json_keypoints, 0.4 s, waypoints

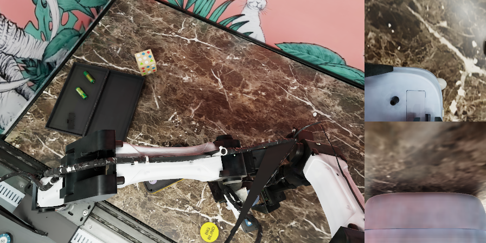R 260 -146 39, -42 41 -81, -70 -71 0, 88. L 226 -114 61, -19 -33 -93, -73 67 -9, 13. Camera 134 -11 753, 29 15 -94, 47 -88 0
{"right": {"points": [310.9, -195.3, 136.2, 298.3, -107.5, 39.0, 222.5, -184.7, 39.2]}, "left": {"points": [248.1, -74.7, 171.7, 213.5, -103.2, 59.2, 237.5, -125.1, 62.1]}}

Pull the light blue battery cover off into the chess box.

{"right": {"points": [310.8, -195.3, 136.3, 283.9, -122.2, 39.0, 236.9, -170.1, 39.1]}, "left": {"points": [248.0, -75.5, 162.5, 212.1, -101.8, 49.9, 235.8, -123.9, 52.2]}}
